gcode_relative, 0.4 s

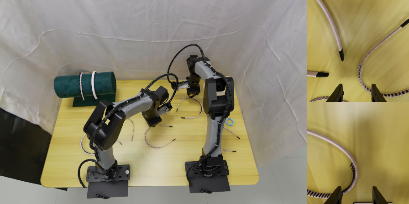R 403 -208 49, -1 -1 -100, 100 -5 -1, 43. L 234 20 48, 1 -2 -100, -89 -46 0, 41. Camera -161 26 925, 51 -2 -86, -5 -100 0

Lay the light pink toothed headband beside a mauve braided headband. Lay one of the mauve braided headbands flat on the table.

T1 G91 G1 X0.9 Y-0.1 Z0.3 A-0.1 B-0.1 C0.1 S42.2
T2 G91 G1 X-0.3 Y-0.2 Z-0.2 A0.0 B0.0 C-0.2 S40.2
